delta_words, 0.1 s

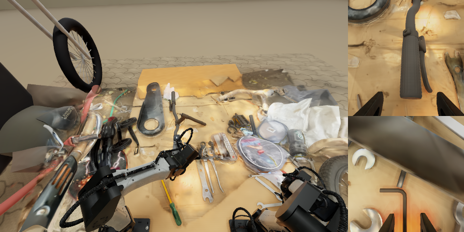R 536 796 131, 43 86 -29, -49 -4 -87, 30. L -4 674 377, -4 68 73, 100 1 5, 62. Camera 800, -2 72 70, 100 3 0

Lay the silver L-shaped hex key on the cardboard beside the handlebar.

R right 0 tipaway 0 close 30 L right 0 tipaway 0 close 1
